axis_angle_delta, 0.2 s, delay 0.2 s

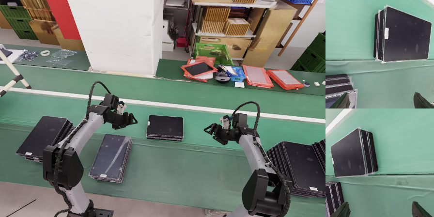R 432 -261 169, 45 51 -74, -14 -77 -62, 77. L 431 194 188, 36 -46 -81, 7 -86 51, 78. Camera -42 -14 890, 66 4 -75, 10 -99 3

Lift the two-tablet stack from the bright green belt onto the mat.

right position: 3.8 3.7 -3.4; rotation: 1.00 0.01 0.01 15.6; gripper: 7.2
left position: 3.4 -1.4 -3.5; rotation: -0.99 0.16 0.01 13.6; gripper: 7.4
